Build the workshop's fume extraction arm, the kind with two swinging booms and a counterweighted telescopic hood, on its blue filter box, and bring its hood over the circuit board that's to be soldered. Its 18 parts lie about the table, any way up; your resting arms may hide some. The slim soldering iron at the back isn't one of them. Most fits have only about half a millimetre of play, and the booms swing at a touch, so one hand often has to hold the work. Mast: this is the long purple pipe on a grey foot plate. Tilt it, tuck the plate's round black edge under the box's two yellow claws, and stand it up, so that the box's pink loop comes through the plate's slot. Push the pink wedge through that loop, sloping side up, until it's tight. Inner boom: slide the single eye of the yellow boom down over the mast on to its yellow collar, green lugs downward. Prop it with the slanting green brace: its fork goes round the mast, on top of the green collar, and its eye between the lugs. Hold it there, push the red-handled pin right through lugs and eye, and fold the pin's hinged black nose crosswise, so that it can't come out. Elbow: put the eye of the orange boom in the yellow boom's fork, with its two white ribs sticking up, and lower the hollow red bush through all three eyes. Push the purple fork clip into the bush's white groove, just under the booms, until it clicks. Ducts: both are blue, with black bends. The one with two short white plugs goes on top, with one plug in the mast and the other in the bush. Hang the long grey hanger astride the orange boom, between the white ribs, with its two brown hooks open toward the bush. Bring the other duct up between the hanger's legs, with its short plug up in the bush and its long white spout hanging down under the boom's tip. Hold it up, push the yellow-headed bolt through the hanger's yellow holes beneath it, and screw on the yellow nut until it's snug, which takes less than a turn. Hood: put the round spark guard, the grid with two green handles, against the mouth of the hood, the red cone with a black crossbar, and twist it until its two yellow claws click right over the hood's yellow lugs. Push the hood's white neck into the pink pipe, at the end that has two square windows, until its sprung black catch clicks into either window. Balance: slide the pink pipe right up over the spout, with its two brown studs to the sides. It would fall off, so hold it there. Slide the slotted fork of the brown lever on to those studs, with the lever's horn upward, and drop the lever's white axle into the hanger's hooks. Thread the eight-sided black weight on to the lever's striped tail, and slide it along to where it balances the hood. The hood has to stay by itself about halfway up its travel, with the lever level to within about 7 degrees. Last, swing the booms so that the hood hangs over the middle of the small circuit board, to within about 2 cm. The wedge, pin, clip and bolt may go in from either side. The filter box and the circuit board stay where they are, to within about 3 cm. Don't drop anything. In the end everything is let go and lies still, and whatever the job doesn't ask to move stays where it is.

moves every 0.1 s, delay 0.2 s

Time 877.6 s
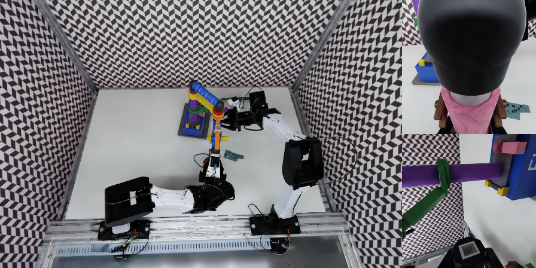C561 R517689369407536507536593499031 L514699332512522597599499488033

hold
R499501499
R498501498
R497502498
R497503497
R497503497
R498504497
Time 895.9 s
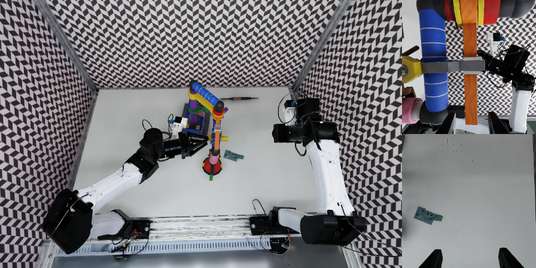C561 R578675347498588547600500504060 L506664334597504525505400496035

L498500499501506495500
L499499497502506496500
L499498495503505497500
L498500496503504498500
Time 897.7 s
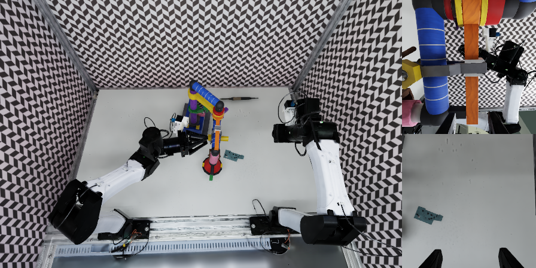C561 R578675347498588547600501503060 L507666335598499518499400497035

L517485505503498497500
L514485506503498497500
L514487505502498498500
L514487505502499498500
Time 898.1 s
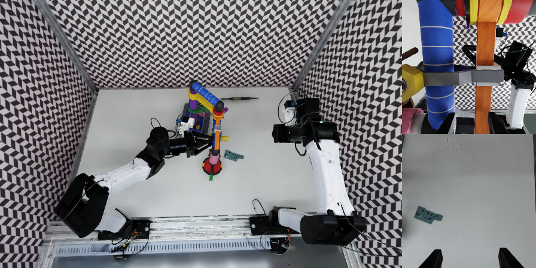C561 R578675347498588547600501503060 L512668335598500518500400499035

L512487504502498498500
L512488504
L512488503
L513488503
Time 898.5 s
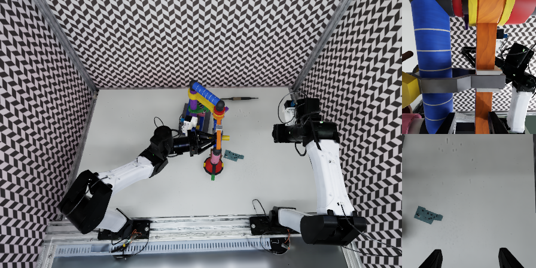C561 R578675347498588547600501503060 L514667336598500518500400498035

L511488502
L508488501
L506488501
L506488500
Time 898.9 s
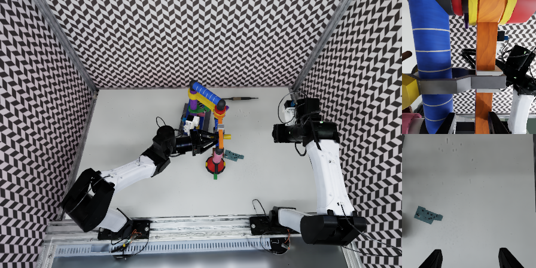C561 R578675347498588547600501503060 L516667337598500519500400498035

L506488500
L506488500
L505490500
L502495501
hold
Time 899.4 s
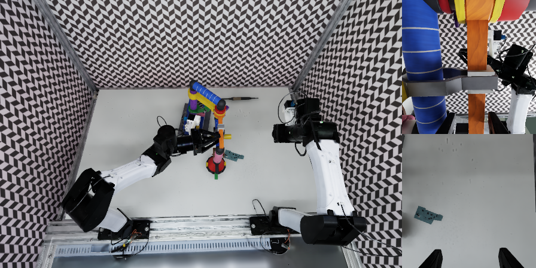C561 R578675347498588547600501503060 L517665337598498519499400497035

hold
hold
hold
L502501501
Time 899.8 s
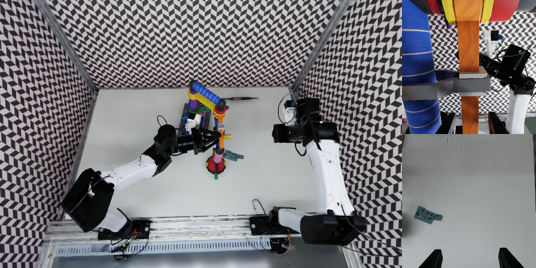C561 R578675347498588547600501503060 L518664337598498519499400496035

L504501502
L506501502
L507502502
L507501501
L507501502
L504500501
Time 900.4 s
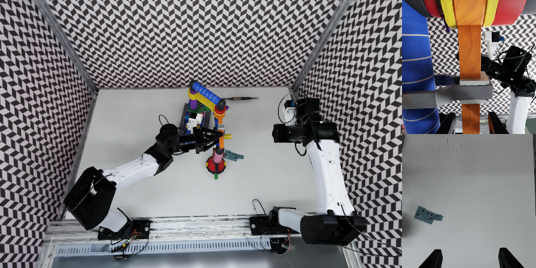C561 R578675347498588547600501503060 L519664338598498519499400496035

L502501500
hold
hold
L501501499499501500495
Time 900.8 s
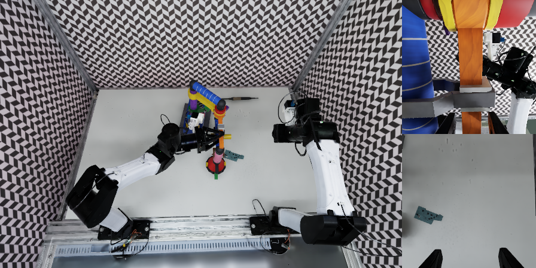C561 R578675347498588547600501503060 L521664339598498520499400496035

L501501499499501500495
L501501499499501500495
L500500499500501500495
L500499499500500500495
L500499499500500500495
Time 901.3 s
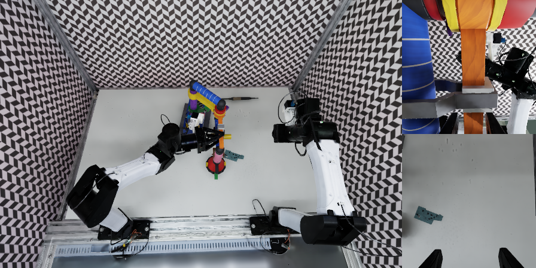C561 R578675347498588547600501503060 L521665339598498520499400497029

L500499499500500500495
L500499499500500500495
L500499500500500500495
L500499500500500500495
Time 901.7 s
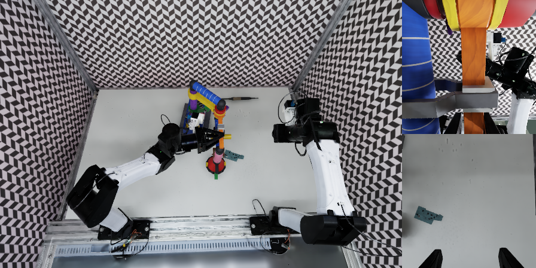C561 R578675347498588547600501503060 L521665339598498519499400497023

L500499500500500500495
L500500500500500500495
L499501500500500500495
L499501500500500500495
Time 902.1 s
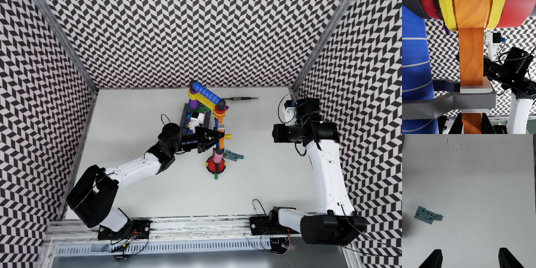C561 R578675347498588547600501503060 L521664339598498519499400497017

L499501500500500500495
L499501500500500500508
hold
hold
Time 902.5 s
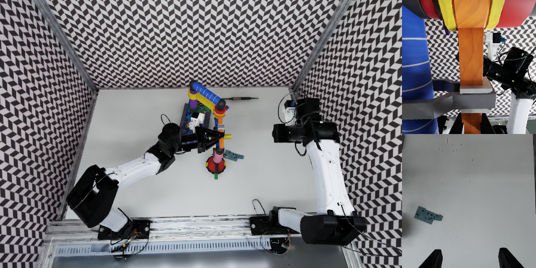C561 R578675347498588547600501503060 L521664339598498519499400497016

hold
L503501502500497500500
L507501504500495500500
L512500507500492500500
L515500509500489499500
L518500512500488499500
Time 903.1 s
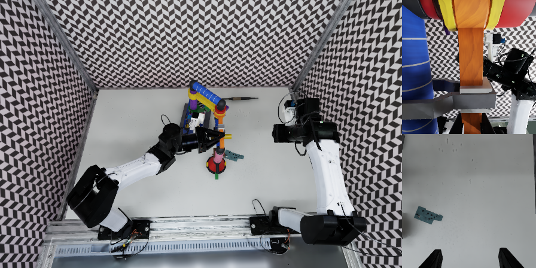C561 R578675347498588547600501503060 L522664339598498521499400497016

L518500514500487499500
L518500515500487500500
L518500515500486500500
L517500515500486500500
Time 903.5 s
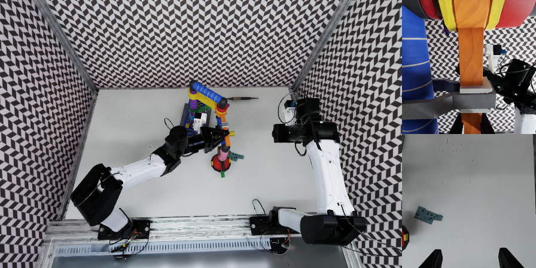C561 R578675347498588547600501503060 L526664341595498531499400496016

L517501515500486500500
L516500516500487500500
L516500516500487500500
L515501516500487500500
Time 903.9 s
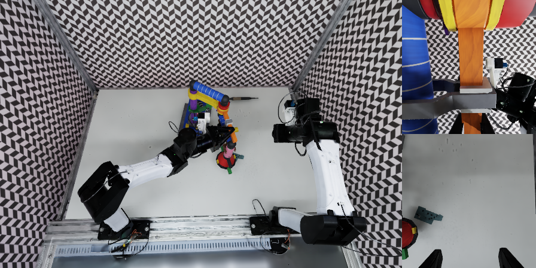C561 R578675347498588547600501503060 L531664346590498544499400496016

L515501516500487500500
L510501512500490500500
L509501511500491500500
L508501510500492500500
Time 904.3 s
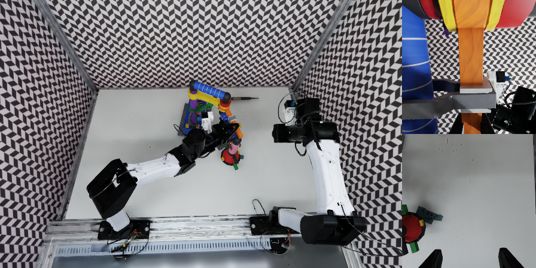C561 R578675347498588547600501503060 L535664350584497554499400496016

L509501510500492500500
L508501510500493500500
L508501510500493501500
L506501508500494501500
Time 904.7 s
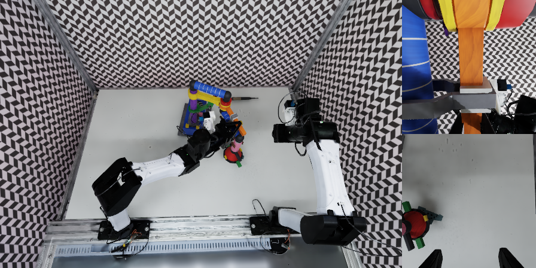C561 R578675347498588547600501503060 L538664353580497560499400496016

L506501508500494500500
L506501508500494500500
L505501507500495500500
L504501506500496500500
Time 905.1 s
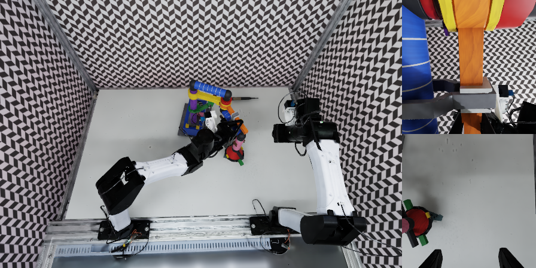C561 R578675347498588547600501503060 L539664354577498564500400496016

L503501504
L502501503
L502501503
L502501503
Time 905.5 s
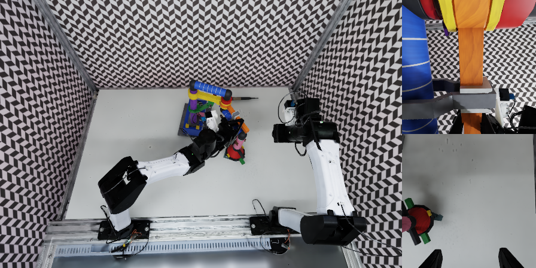C561 R578675347498588547600501503060 L540664355576497565500400496016

L502501503
L501502502
hold
hold
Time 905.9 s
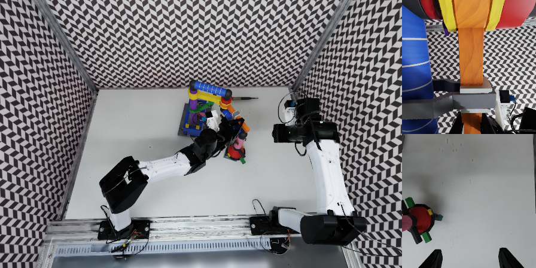C561 R578675347498588547600501503060 L540664356575497567500400496016

hold
L500501500500500501519
L500501500500500501519
L500500500500501500512
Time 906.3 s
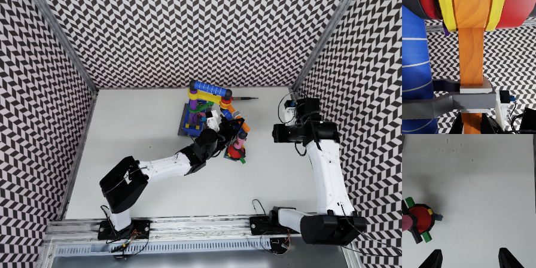C561 R578675347498588547600501503060 L540664356574497567500400496016

hold
hold
hold
hold
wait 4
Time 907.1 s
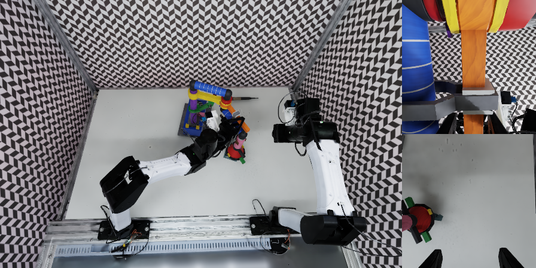C561 R578675347498588547600501503060 L540665356574498567500400496035

hold
hold
hold
L497500498
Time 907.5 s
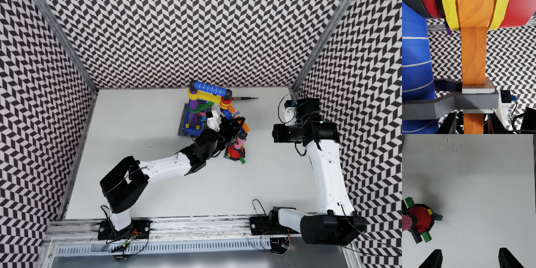C561 R578675347498588547600501503060 L540665356575498566500400496035

L494499495
L491499493
L488500491
L486496490
L485492490
L483492488
L481492486
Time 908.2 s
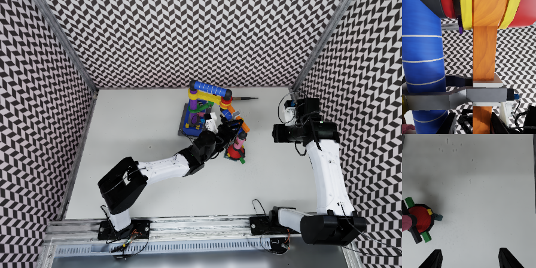C561 R578675347498588547600501503060 L539667354575499566501400497035

L477492482
L474492479
L471491476
L471489477502499497500
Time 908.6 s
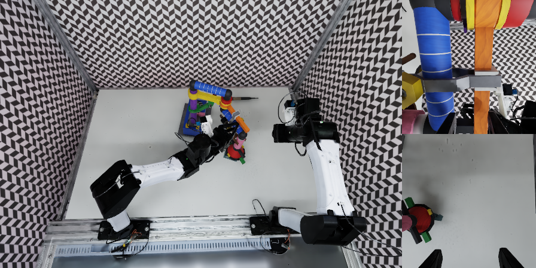C561 R578675347498588547600501503060 L535667352575500566502400498035

L474489480502498497500
L478490483502498497500
L481492486502498498500
L483494488502498498500
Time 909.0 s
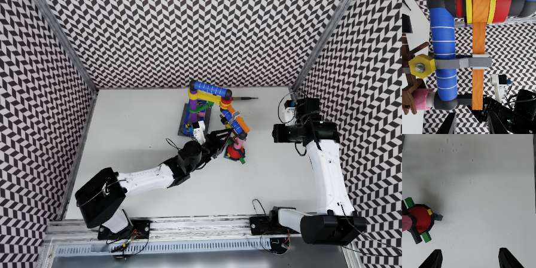C561 R578675347498588547600501503060 L527667344576500565502400498035

L485494491502498498500
L486495491502498498500
L486494491
L486494491
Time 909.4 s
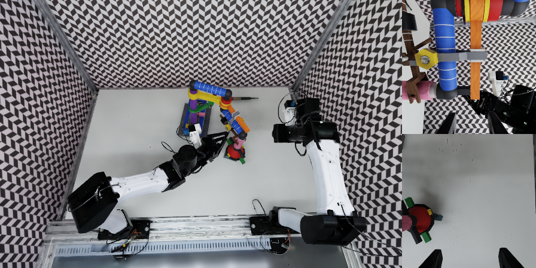C561 R578675347498588547600501503060 L524666341576500565502400498035

L486493492502498498500
L488494494
L491495496
L493496496
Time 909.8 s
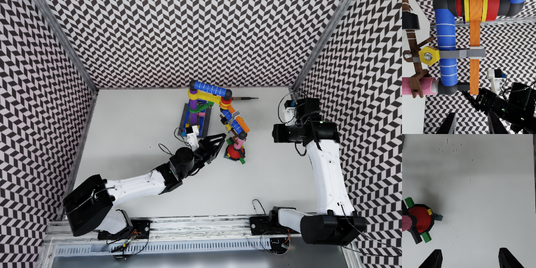C561 R578675347498588547600501503060 L522666339576499565501400498035

L493496497
L493496497
L493496497
L494496498
L497496499
